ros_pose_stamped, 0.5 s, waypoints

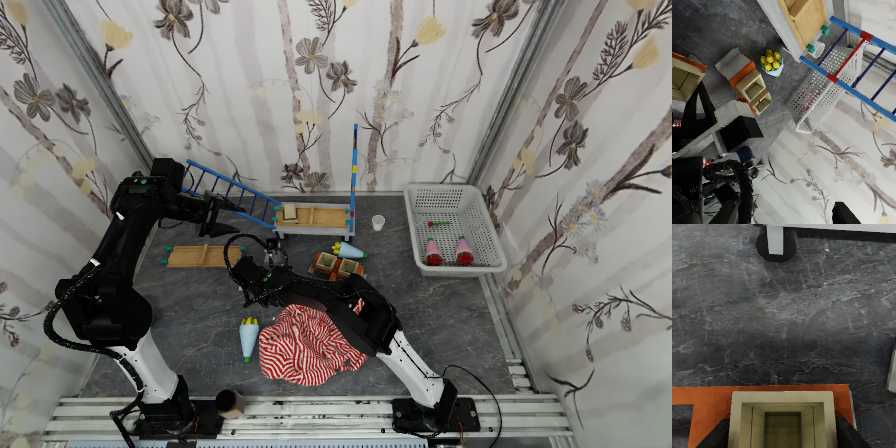R 370 106 59, 72 1 -70, 2 -100 0, 51. L 399 183 273, 21 -79 -58, 60 -36 71, 52. Camera -123 -67 891, 63 0 -77, -1 -100 0
right_pose: {position: {x: 0.3697, y: 0.1062, z: 0.0593}, orientation: {x: -0.921, y: -0.009, z: -0.389, w: 0.004}}
right_gripper: {position: 0.0513}
left_pose: {position: {x: 0.3986, y: 0.1835, z: 0.2734}, orientation: {x: 0.823, y: 0.334, z: -0.056, w: 0.457}}
left_gripper: {position: 0.0517}

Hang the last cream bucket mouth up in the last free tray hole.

right_pose: {position: {x: 0.3297, y: 0.1065, z: 0.0993}, orientation: {x: -0.923, y: -0.011, z: -0.385, w: 0.000}}
right_gripper: {position: 0.0647}
left_pose: {position: {x: 0.3989, y: 0.1841, z: 0.2735}, orientation: {x: 0.825, y: 0.335, z: -0.058, w: 0.452}}
left_gripper: {position: 0.0520}
